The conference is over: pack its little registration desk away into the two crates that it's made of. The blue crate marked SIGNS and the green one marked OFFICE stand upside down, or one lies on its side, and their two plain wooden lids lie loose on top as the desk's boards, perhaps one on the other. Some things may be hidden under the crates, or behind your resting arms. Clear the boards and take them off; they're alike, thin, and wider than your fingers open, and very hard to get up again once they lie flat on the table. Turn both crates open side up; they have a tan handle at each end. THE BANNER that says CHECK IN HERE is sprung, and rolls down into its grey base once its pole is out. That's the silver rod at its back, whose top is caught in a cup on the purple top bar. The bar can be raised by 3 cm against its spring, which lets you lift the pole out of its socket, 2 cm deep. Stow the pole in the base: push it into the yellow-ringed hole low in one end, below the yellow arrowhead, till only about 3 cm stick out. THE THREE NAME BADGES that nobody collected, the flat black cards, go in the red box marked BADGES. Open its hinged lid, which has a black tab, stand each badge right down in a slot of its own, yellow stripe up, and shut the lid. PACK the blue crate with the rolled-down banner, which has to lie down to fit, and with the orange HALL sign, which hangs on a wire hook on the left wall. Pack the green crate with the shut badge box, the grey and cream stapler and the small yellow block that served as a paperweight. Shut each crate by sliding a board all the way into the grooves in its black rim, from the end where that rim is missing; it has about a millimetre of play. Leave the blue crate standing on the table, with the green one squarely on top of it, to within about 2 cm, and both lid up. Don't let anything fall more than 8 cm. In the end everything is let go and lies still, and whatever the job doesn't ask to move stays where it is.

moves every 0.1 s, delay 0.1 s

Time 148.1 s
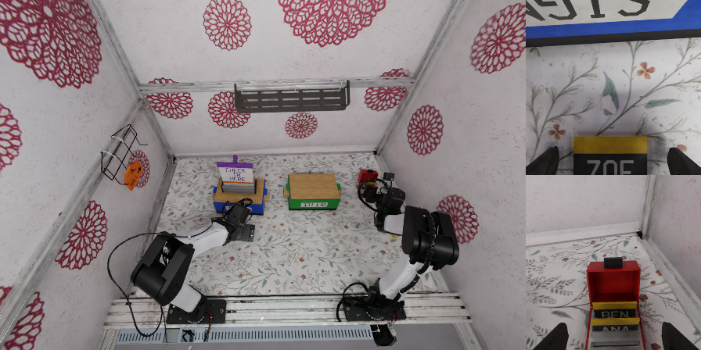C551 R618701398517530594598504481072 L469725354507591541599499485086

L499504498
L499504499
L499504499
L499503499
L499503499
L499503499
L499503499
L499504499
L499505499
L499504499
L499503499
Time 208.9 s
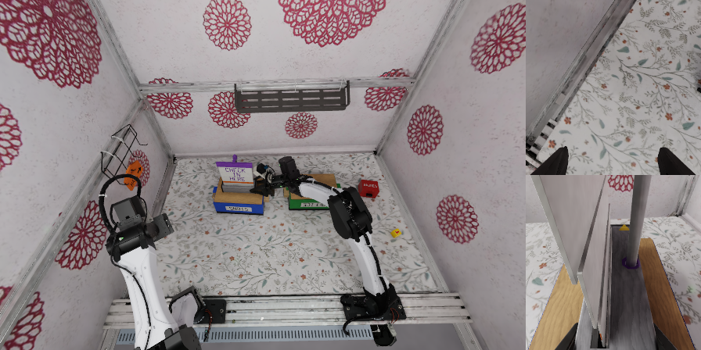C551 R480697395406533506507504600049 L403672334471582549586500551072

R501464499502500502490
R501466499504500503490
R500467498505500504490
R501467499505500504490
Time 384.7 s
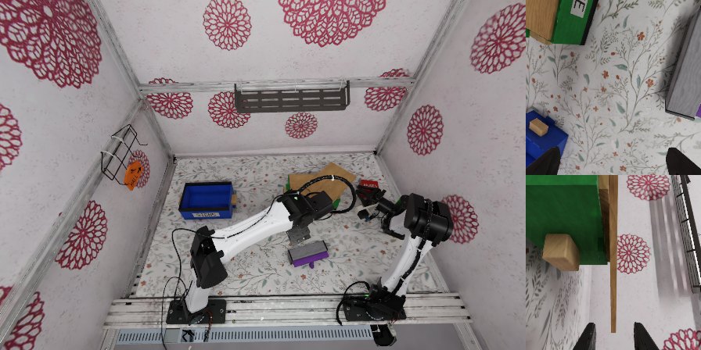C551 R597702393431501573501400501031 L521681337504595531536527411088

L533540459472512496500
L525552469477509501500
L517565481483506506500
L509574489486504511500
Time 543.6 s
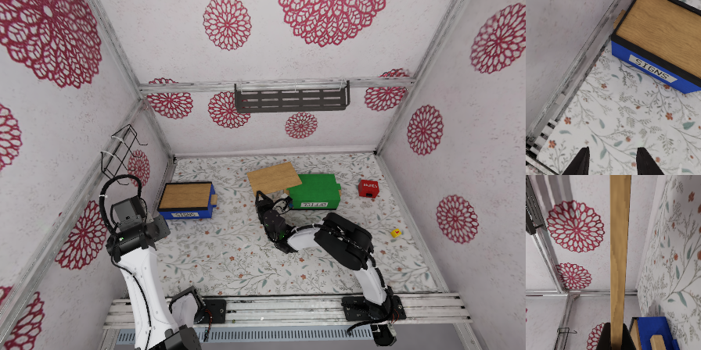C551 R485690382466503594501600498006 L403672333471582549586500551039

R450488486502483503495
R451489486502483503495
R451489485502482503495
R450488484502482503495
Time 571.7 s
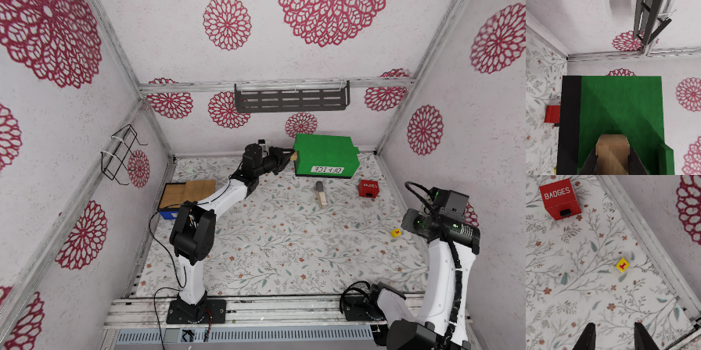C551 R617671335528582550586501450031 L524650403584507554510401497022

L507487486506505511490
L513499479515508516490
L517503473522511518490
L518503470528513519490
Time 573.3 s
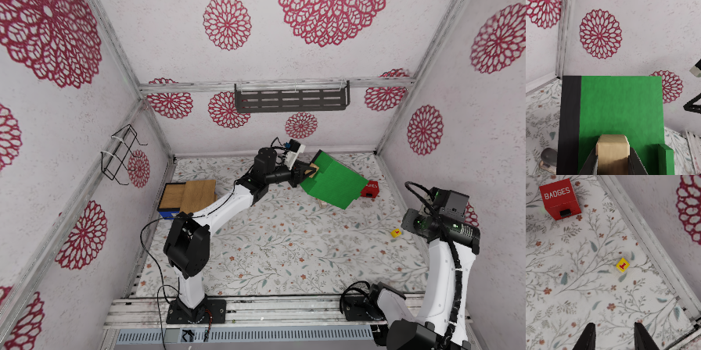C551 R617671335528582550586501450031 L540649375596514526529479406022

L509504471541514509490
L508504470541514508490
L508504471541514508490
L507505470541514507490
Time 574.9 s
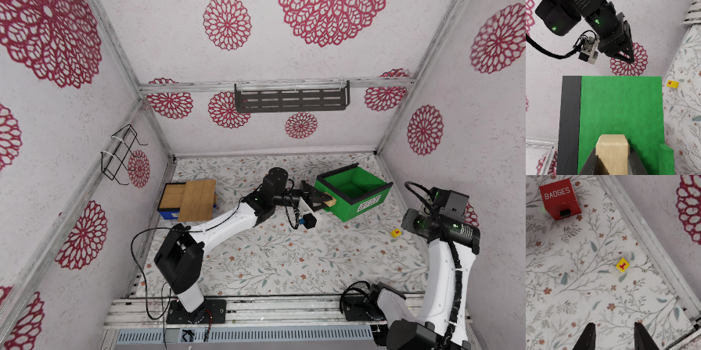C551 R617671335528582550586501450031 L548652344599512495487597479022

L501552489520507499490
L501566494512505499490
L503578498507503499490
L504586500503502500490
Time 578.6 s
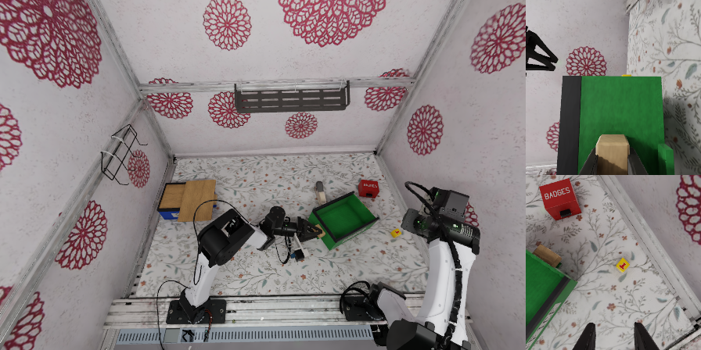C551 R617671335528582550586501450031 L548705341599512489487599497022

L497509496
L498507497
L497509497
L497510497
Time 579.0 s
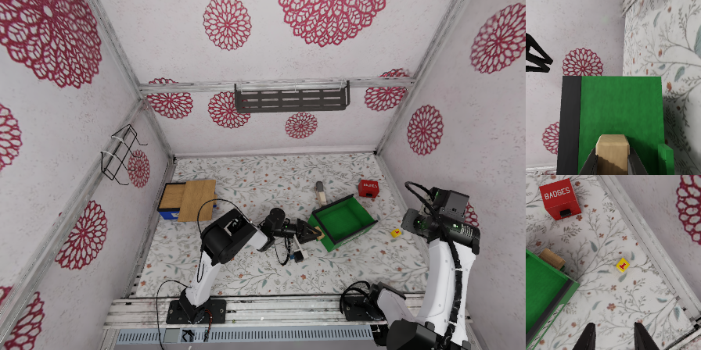C551 R617671335528582550586501450031 L548705341599511489488599498022

L497510497
L497510496
L497510497
L497510497
L497510497
L497510497
L497510497
L498510497
L499508498
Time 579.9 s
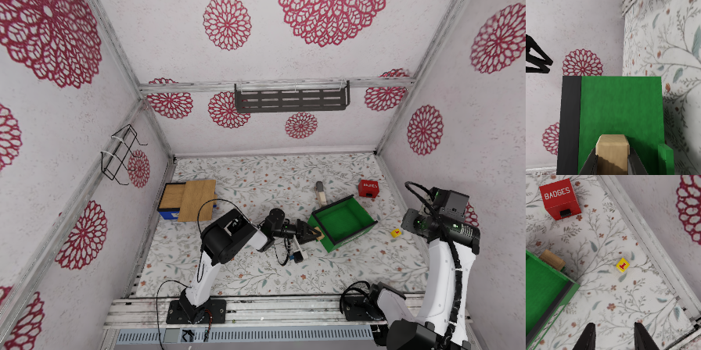C551 R617671335528582550586501450031 L548706340599512488488599497022

L499506499
L499504499
L499504499
L500503499
L500503500
L500503500
L500503500
L500503500
L500503500
L500503500
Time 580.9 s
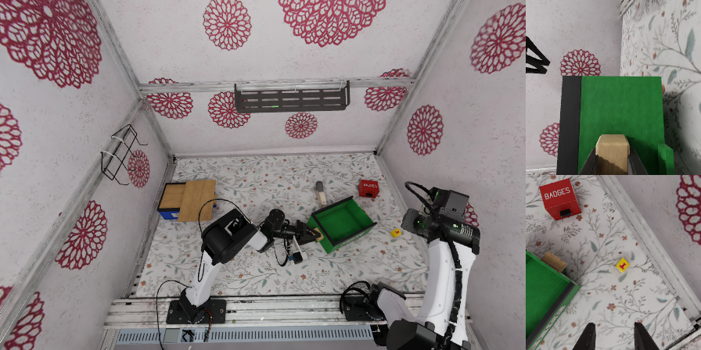C551 R617671335528582550586501450031 L548707340599512488487599497022

hold
hold
L499502500
L499505500501500502490
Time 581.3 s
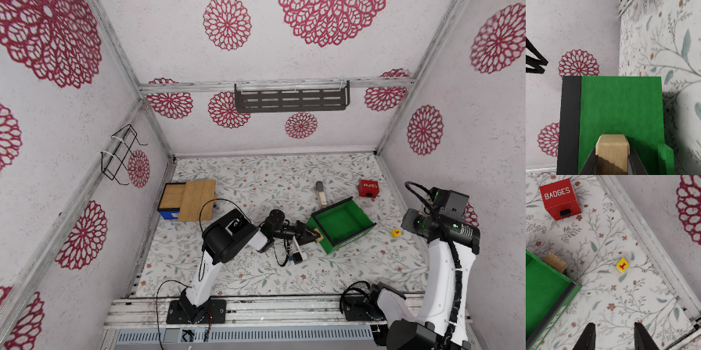C551 R617671335528582550586501450031 L548707340599513488487599497022

L498507500501500503509
L497510499501499504500
L497512499501499505514
L496514499500499505508
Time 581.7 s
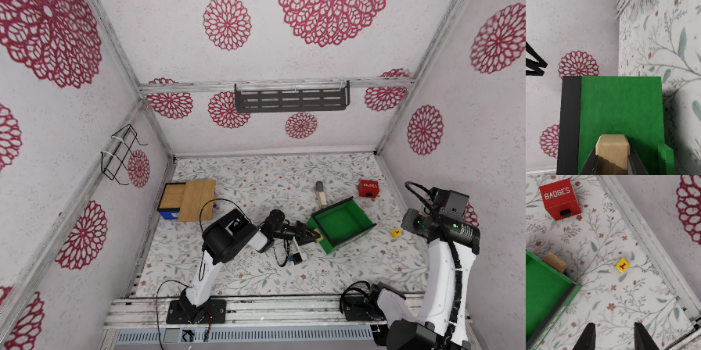C551 R617671335528582550586501450031 L547708340598513488487599501027

L495516500499498507510
L495519500498498508505
L494520500498497508512
L494520500498497508508
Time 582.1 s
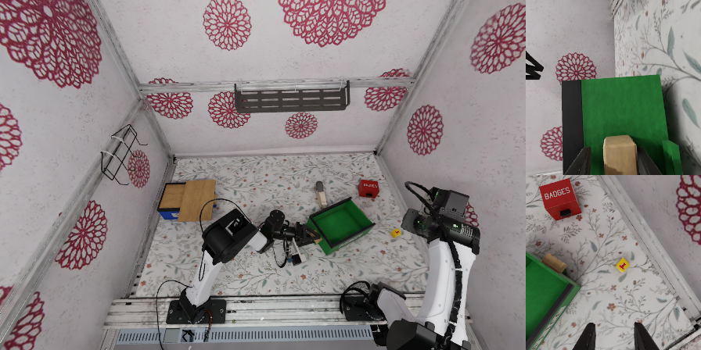C551 R617671335528582550586501450031 L547710339598516488485599504041

L495518500497497508500
L495518501497497508508
L495518501498497508508
L495517501497497507500
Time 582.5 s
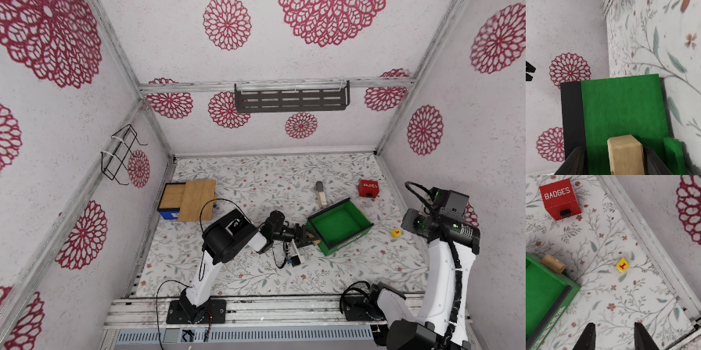C551 R617671335528582550586501450031 L546713339598519489482598506052

L495515501497498507500
L496513500496498506500
L496513500495498506500
L497512499495498506500
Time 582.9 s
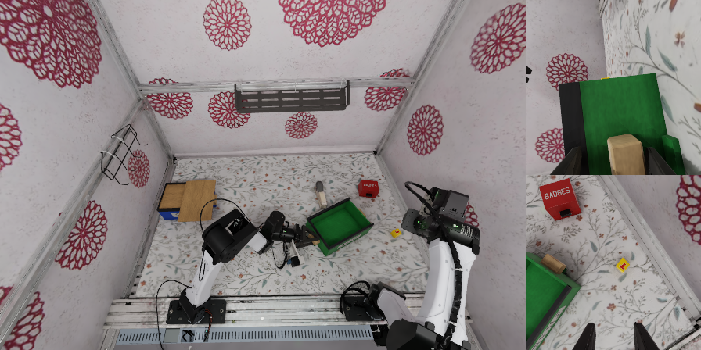C551 R617671335528582550586501450031 L546713339597520489481598507052

L496512500495498506500
L497512500495498506500
L497511500495498505500
L497511500495498505500
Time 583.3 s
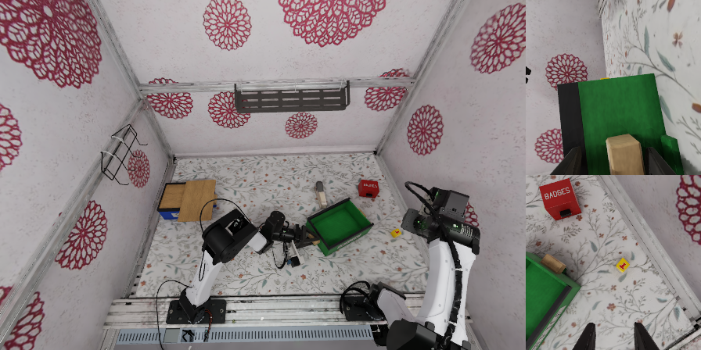C551 R617671335528582550586501450031 L546714339597520490481598507052

L497511500495497505500
L497511500495497505500
L497511500495498505500
L496511500495498505500
L496511500495498505500
L497511499495498505500
L497511499495498505500
L497511499495498505500
L496511500495498505500
L496511500495498505500
L496510500495498505500
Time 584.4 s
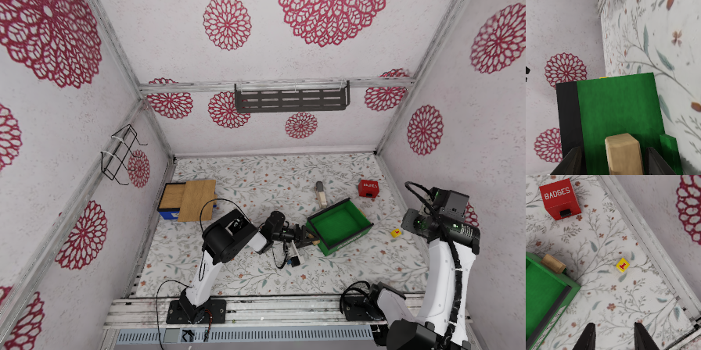C551 R617671335528582550586501450031 L546714340597520490480598507052

L497509499495498505500
L497509499495498504500
L497508499495498504500
L497508499496498504500
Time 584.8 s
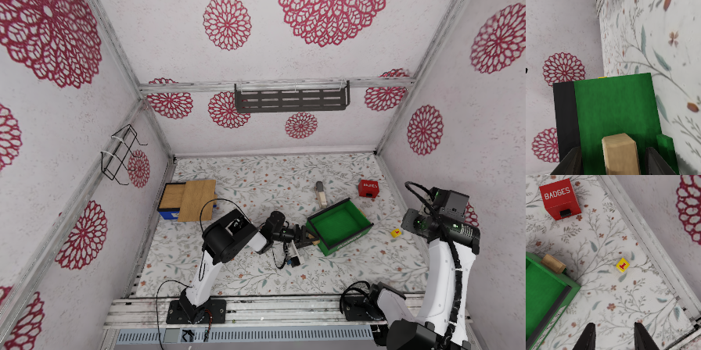C551 R617671335528582550586501450031 L546714339597521490479598506052

L497507500496498504500
L497507500496498504500
L497507500496499504500
L497507499496499504500
L498506499496499503500
L498506499496499503500
L498506499496499503500
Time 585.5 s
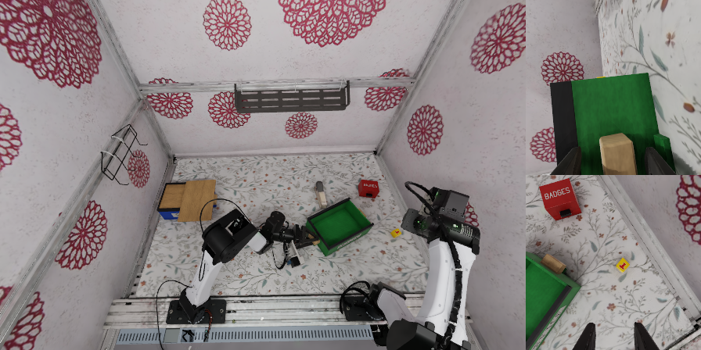C551 R617671335528582550586501450031 L545715340597522490479598506052

L498506499496499503500
L498506499496499503500
L498506499496499503500
L498506499496499503500
L498505499497499503500
L499503500
hold
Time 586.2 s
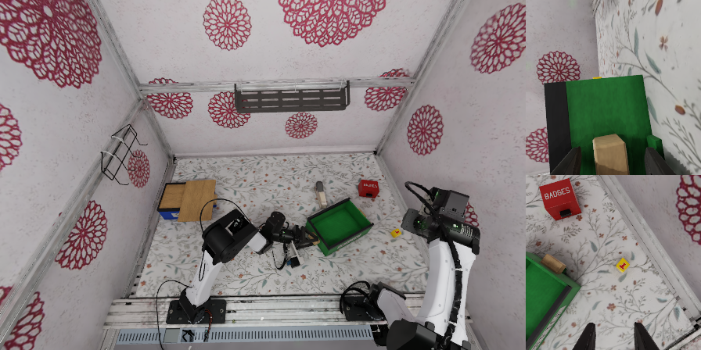C551 R617671335528582550586501450031 L545717339597524490476597503052

hold
L500498501
L500497501
L500497501
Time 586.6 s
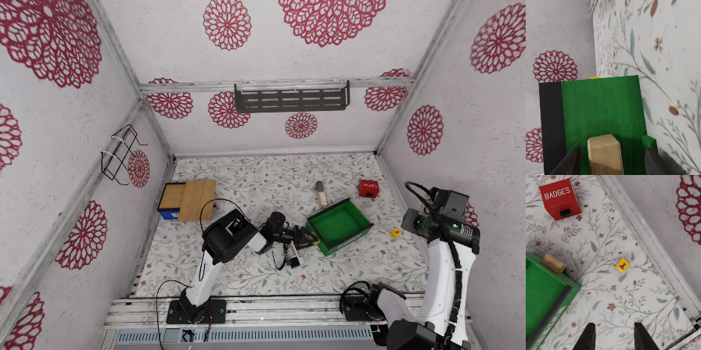C551 R617671335528582550586501450031 L545717339596525490475597502052

R504514504498503501506 L496497501
R508528508496507503506 L491496502
R511540512495509504500 L487496501
R513544514494511505507 L483492503
R514542515495512504507 L481487504502501498500
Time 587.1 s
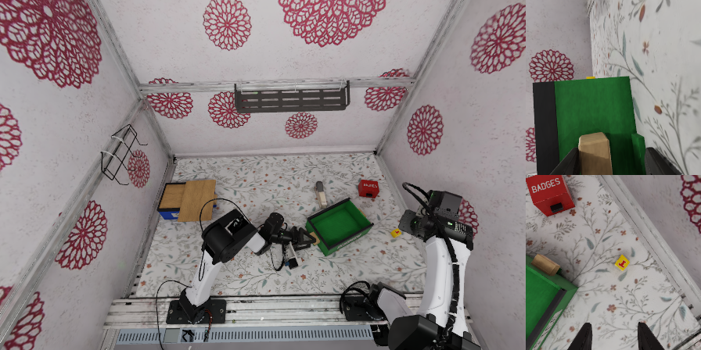C551 R619682337526586543583502445039 L542719339596526491474596500052

R515539515496513503500 L480486503503502497500
R515537515497513502507 L479483502503502497500
R515538516497513502506 L477482501503503497500
R514537515497512502500 L477482500503503498500
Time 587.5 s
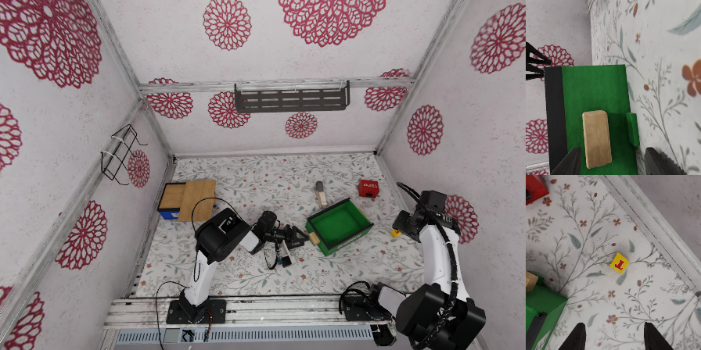C551 R623695341526590534576502435049 L535717341596526492474596499052

R510527511498509501500 L483484499503503498500
R509522509499508501507 L491489497503503498500
R508519508499507500507 L497493496503504498500
R507521506497507501500 L499495497502503498500
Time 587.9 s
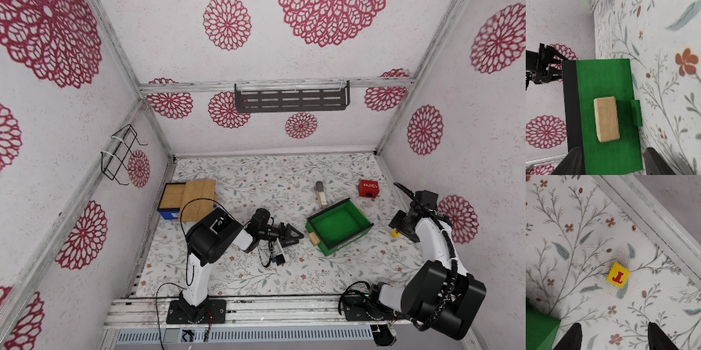C551 R626703345527591531571503430055 L531714341596525492475597500052

R505520503496506501500 L499494498502503498500
R504517502497505501500 L499494499502502498500
R503514501498504500500 L499495499502502498500
R503514500497504500500 L499495499502502499500
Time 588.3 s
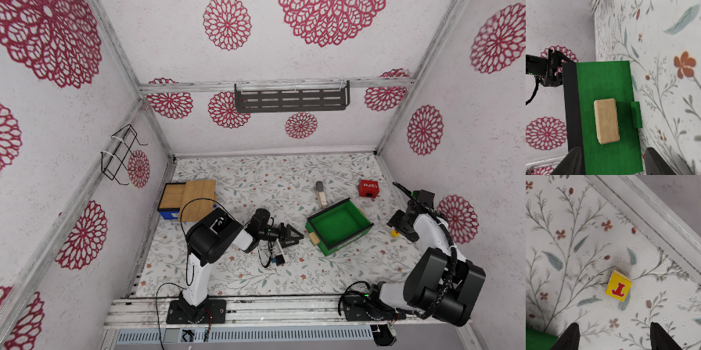C551 R627708347526592528568503426055 L531714341596525492475597500052

R502514499497504501500 L499495499502502498500
R502514499496504501500 L499495499502502498500
R502513499496503501500 L499494499502502498500
R501510498497503500500 L499494499502502498500
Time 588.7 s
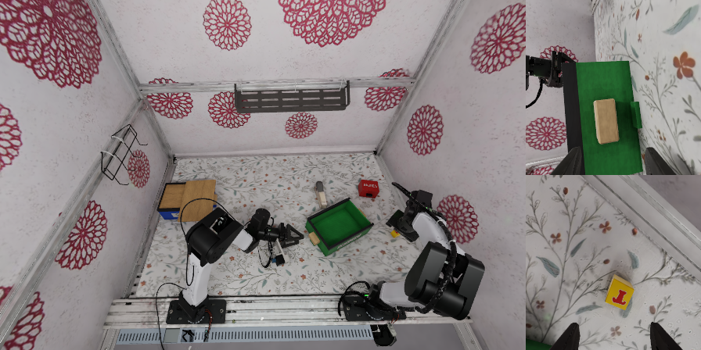C551 R628711347526593526566503425055 L531714341596525492475597500052

R501507498498502500500 L499494499502502498500
R501504497 L499494499502502498500
R500505496 L499494499502502498500
R499505496497501500500 L499495500502502499500
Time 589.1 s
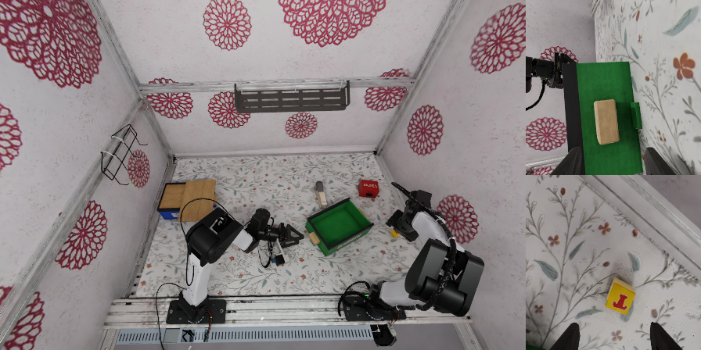C551 R628711348526593526565503424055 L531714340596525491475597500052

R499505495497501500500 L499495501
R499505495497501500500 L500495501
R499505495497501500500 L500496501
R499505495497501500500 L501496501
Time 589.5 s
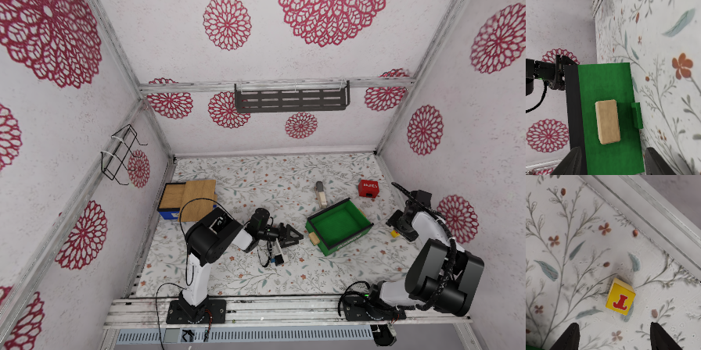C551 R628711348526593526565503424055 L530714340596525490475597502052

R499505495497501500500 L501496501
R499505495497501500500 L501496501
R499505496 L501496501
R498504497 L501496501
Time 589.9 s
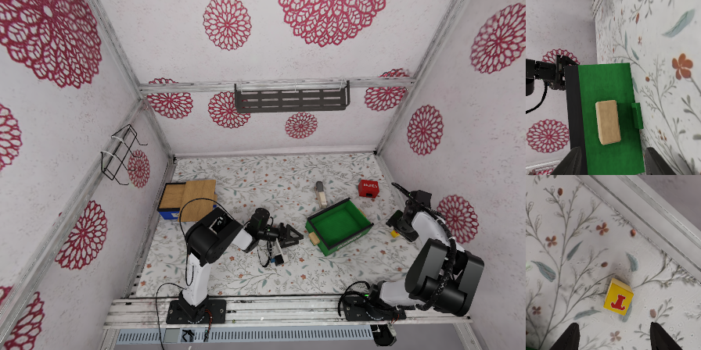C551 R629711347527593525564502424055 L530714340596525490475597502052

R498503497 L501497501
R498502498 L501498501
R498502498
R498503498
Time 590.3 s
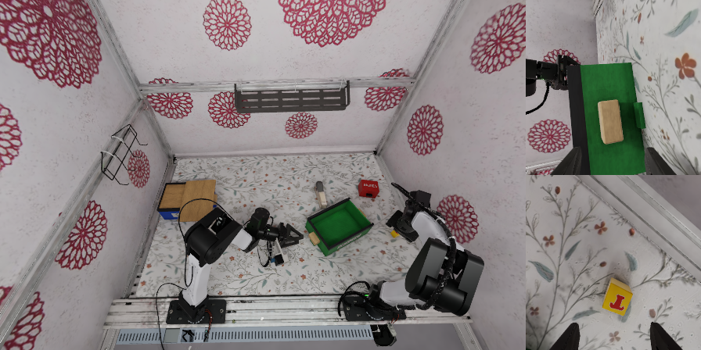C551 R629712347527593525564502423055 L530713340596525490475597502052

R498502498
R498502498
R498502498 L501499501
R498502498
R498502498
R498502498
R499502498
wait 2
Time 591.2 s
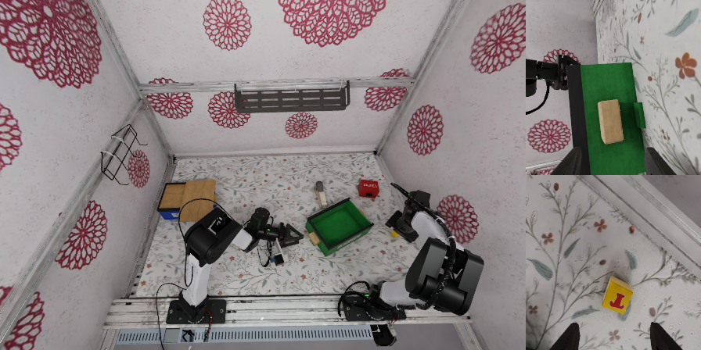C551 R628712347527593524564501423055 L530713340596525490476597502052

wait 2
R500501499500503500500
R501502499499509501500
R501503500499517501500
R502503500500525501500
R505499503502529499500
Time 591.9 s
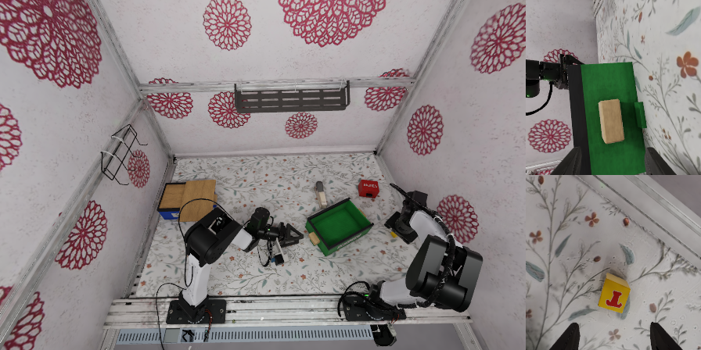C551 R627715345527595517555499417055 L530713341596525490476597502052

R508494504503529498500
R508492505504523497500
R507492503503516497500
R505493503502509498500
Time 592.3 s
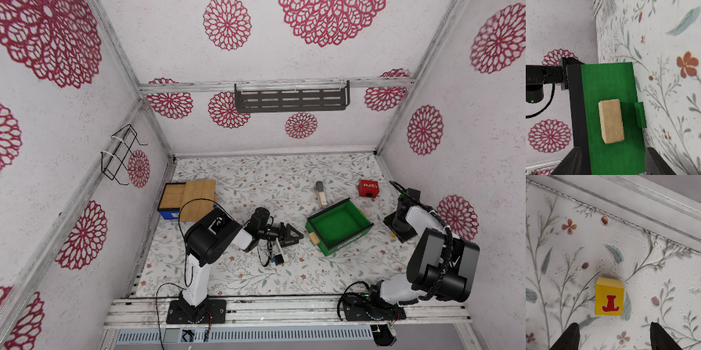C551 R628715346532594512535500406055 L530713341596525490476597502052

R505493504502505498500
R504493505502503498500
R504493505
R504493505
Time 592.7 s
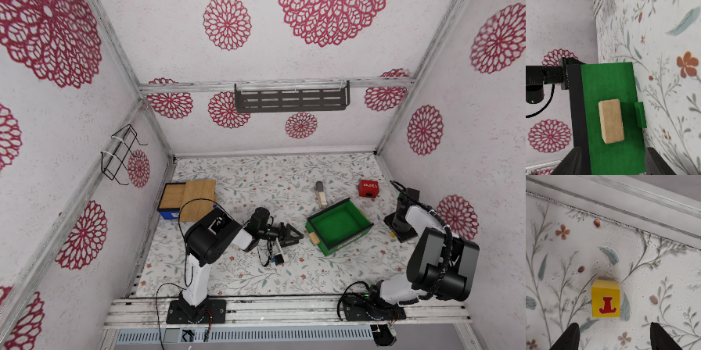C551 R628716346532594511531500405055 L530713341596525490476597502052

R504493505
R504493505
R504493505
R503494504
R502496502
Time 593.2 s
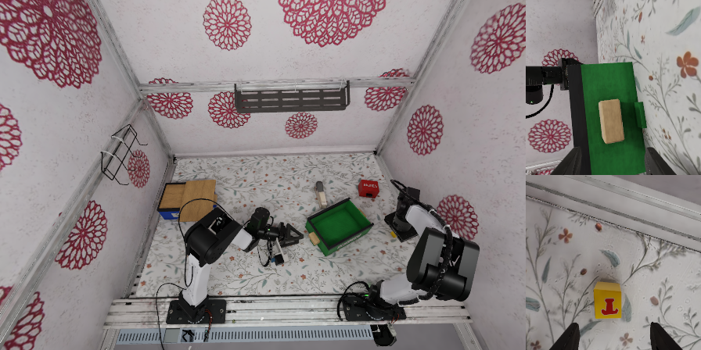C551 R629714347534593512530501405055 L530713341596525490476597502052

R501498501
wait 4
R503509504
R509529509
R511539510
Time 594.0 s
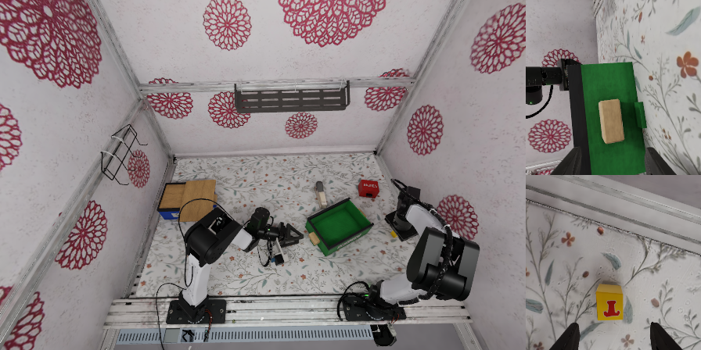C551 R630716348534593511530501405055 L530713341596525490476597502052

R509532506
R506516502
R505503502503499499500
R503502500
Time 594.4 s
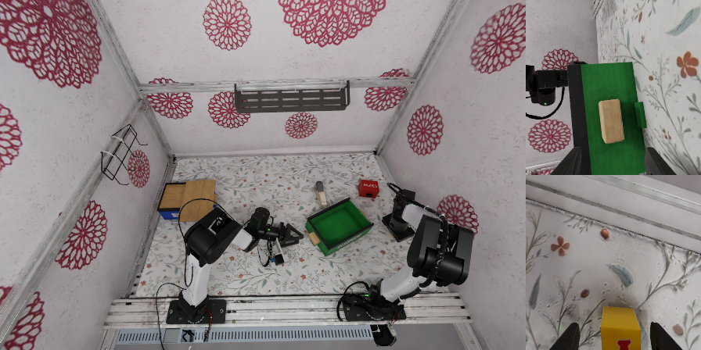C551 R631723350534593511530500405055 L530713341596525490476597502052

R502503498
R501503496
R500504496
R500504496
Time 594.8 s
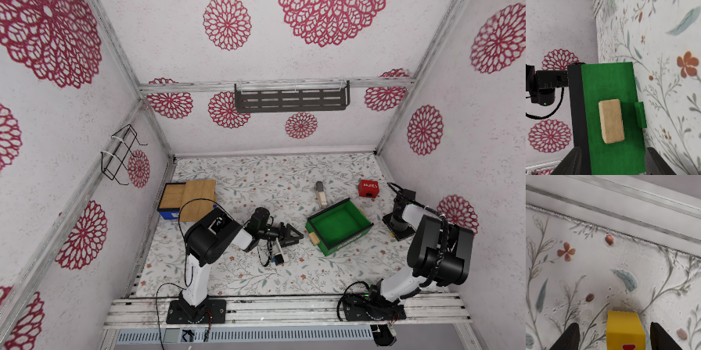C551 R632723351534593512530501405055 L530713341596524490476597502052

R500504496
R500504495
R500504495
R499503496
R499502497
R499502497
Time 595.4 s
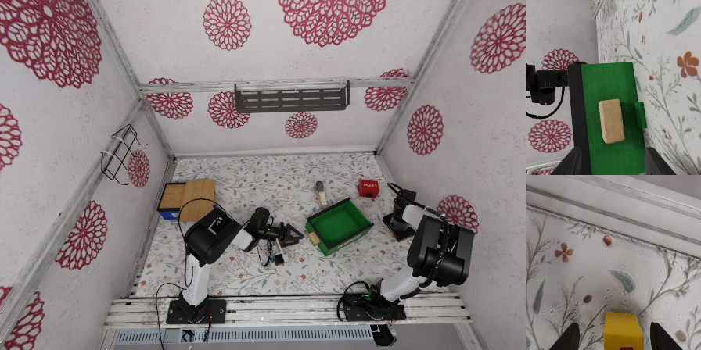C551 R632724350534593511530501405055 L530713341596524490476597502052

R499502497
R499502497
R499502497
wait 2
R500499501
